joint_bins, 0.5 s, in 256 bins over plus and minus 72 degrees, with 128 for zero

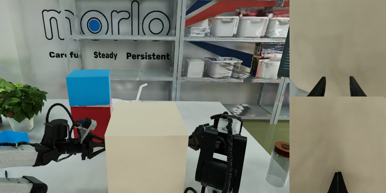R joints -26 52 41 -65 -69 9, 195 -231 201, 49 80 -35, -10 -35 -93, 0. L joints -29 41 13 18 43 7, 173 84 193, 31 -94 -13, -95 -31 -1, 39. Camera -493 -81 638, 94 1 -34, 2 -100 1

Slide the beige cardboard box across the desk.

158 114 113 175 125 181 0 181 148 131 132 163 142 255
